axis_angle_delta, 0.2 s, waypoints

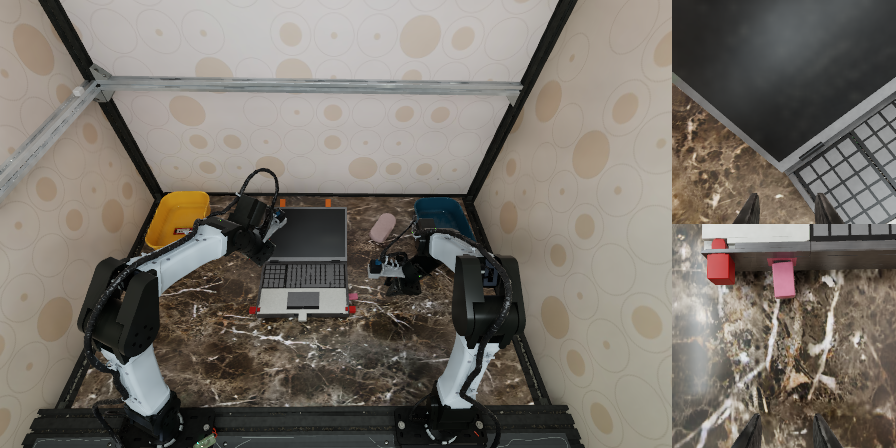R 327 -223 56, 0 47 -88, 100 0 0, 31. L 421 130 116, 47 -14 -87, -59 -78 -20, 32. Camera -129 -50 875, 65 -2 -76, -1 -100 2

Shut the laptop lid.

right position: -0.3 -0.3 0.2; rotation: -0.51 0.44 -0.73 0.7; gripper: 3.2
left position: 8.0 -2.0 3.4; rotation: -0.37 -0.43 0.82 28.8; gripper: 3.8
